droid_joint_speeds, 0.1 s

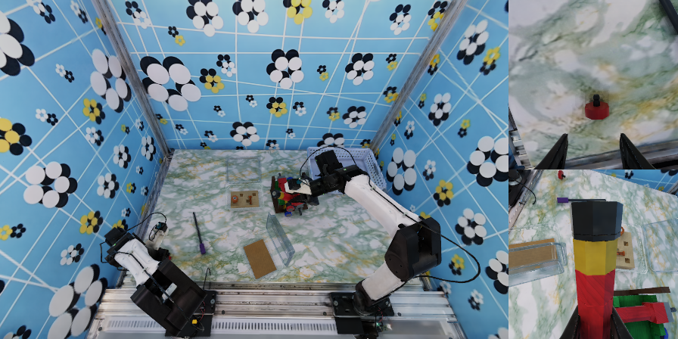R joints 21 94 81 -53 -44 -72, 308 -64 211, 4 75 -66, 97 12 20, 26. L joints 55 63 36 -57 15 66, 132 423 66, 26 -5 -96, -20 -98 -1, 46. Camera -124 65 896, 64 1 -77, 1 -100 0

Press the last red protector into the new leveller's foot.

[0.00, 0.00, 0.00, 0.00, 0.00, 0.00, 1.00, -0.02, 0.01, -0.07, 0.10, 0.00, -0.04, 0.51]
